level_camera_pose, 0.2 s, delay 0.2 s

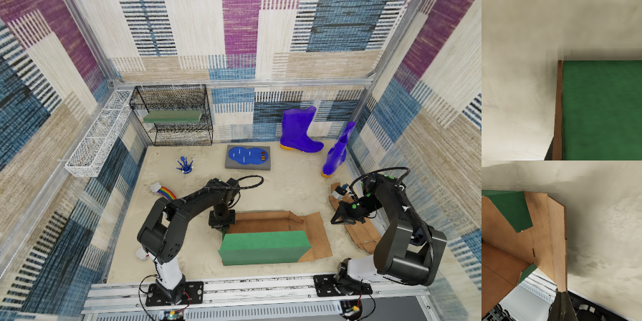R 354 757 314, -51 86 -6, 86 52 0, 0. L -75 835 310, 4 97 -24, 100 -3 4, 8. Camera 878, -1 77 63, 100 1 0
R589689329449586494586552500000 L481709328504597476600497504008

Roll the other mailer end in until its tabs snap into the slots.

R591697325446584489584554502000 L481709328504597476600497504000
